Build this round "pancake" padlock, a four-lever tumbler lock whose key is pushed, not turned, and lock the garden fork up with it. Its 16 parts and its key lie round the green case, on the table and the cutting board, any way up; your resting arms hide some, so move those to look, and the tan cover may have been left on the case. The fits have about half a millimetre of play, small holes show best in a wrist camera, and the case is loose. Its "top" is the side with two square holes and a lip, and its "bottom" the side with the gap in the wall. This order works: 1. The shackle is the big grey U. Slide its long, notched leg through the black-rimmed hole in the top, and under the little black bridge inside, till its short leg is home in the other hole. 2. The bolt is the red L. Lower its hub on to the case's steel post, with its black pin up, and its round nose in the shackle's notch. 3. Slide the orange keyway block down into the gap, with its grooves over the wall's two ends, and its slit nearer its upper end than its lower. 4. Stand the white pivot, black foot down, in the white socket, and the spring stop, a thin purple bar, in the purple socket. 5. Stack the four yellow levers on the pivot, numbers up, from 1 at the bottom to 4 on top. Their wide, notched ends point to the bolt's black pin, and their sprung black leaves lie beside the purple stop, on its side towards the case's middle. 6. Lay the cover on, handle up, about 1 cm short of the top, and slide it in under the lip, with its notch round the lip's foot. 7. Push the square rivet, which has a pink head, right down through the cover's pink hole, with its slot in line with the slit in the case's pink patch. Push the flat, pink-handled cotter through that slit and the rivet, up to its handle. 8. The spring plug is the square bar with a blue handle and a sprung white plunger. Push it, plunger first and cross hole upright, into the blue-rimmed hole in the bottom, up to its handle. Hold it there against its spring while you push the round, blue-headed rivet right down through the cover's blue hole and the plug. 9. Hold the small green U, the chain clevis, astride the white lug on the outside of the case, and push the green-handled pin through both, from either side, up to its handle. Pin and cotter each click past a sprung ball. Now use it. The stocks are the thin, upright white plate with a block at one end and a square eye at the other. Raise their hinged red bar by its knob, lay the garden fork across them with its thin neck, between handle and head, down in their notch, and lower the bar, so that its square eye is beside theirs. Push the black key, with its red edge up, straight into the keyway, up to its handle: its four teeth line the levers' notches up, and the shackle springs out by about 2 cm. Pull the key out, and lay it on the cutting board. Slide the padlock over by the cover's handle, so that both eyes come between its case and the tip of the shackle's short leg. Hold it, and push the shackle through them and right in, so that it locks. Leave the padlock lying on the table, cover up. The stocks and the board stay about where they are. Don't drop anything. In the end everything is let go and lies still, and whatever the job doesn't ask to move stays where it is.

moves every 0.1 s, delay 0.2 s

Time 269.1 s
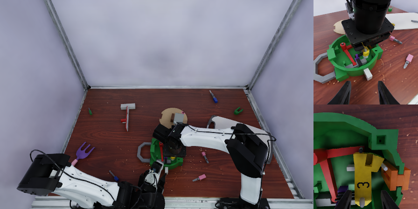C550 R517704347508597522600493494041 L502692317546544577585502448043

R532482526496490497500
R531484525495486498500
R527483524495485499500
R528483524495483500500
R529485523495483501500
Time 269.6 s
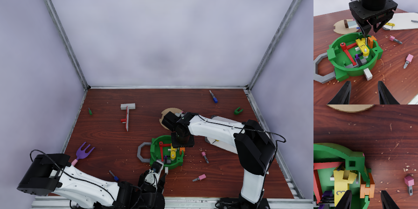C550 R531701357513598518599486504041 L502692317546544577585502448043

R529487521495483501500
R530489520495483501500
R530490519495482502500
R529491518495482502500
R531494517495482503500
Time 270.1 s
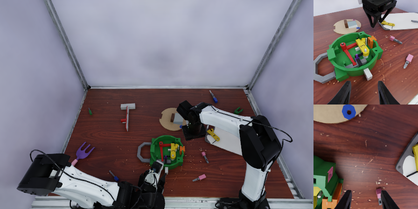C550 R546701366513598513596484521041 L502692317546544577585502448043

R532497515494482503500
R531499514494482503500
R531502511494483503500
R527503509494484504500
R523502507495485505500
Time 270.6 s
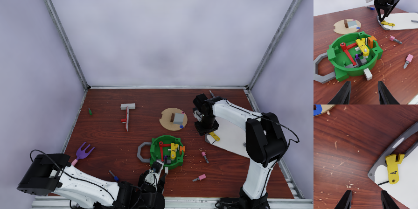C550 R562702372512599508591486538041 L502692317546544577585502448043

R518502506495487505500
R510500504496489505500
R506500503497491505500
R505498503498493505500
R505497503498495505500
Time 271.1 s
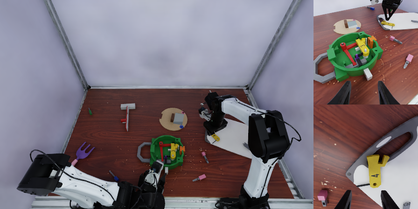C550 R571704374510599504585489551041 L502692317546544577585502448043

R505498503498496505500
R504499503498496505500
R504498503498496505500
R504498503499497505500
R501497503499498504500
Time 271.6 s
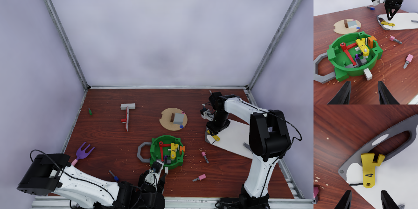C550 R575705374509600503582491556041 L502692317546544577585502448043

R498496502499499504500
R496496502499499504500
R496496502500500504500
R496496502500500504500
R496496502500500504500
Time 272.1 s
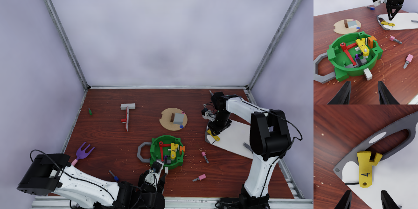C550 R576705374508600502581492558041 L502692317546544577585502448043

R497496502500500504500
R498496502
R498498500
hold
hold
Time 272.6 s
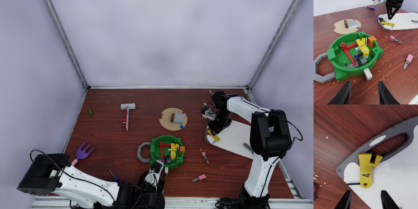C550 R575704375505600503582494558041 L502692317546544577585502448043

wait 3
R501508501
R501514503
R501515503
R501517502
R501516501501500499500
